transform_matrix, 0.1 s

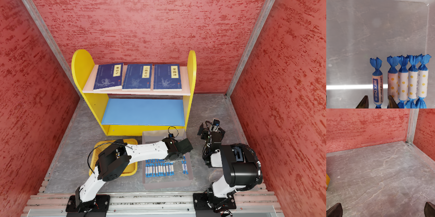R 372 -344 115, 95 -21 -23, -23 -97 -5, 93. L 231 -126 26, 32 -12 -94, 7 -99 15, 23. Camera -118 -62 887, 63 0 -77, -1 -100 -1
right matrix: 0.212 -0.228 0.950 0.372 -0.097 -0.972 -0.212 -0.344 0.973 -0.047 -0.228 0.115; gripper: 0.093
left matrix: 0.945 0.067 0.319 0.231 0.112 -0.986 -0.123 -0.126 0.306 0.152 -0.940 0.026; gripper: 0.023

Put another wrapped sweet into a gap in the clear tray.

right matrix: 0.211 -0.229 0.950 0.372 -0.098 -0.972 -0.212 -0.344 0.973 -0.049 -0.228 0.115
left matrix: 0.940 0.075 0.333 0.231 0.134 -0.978 -0.160 -0.126 0.313 0.195 -0.929 0.051; gripper: 0.027
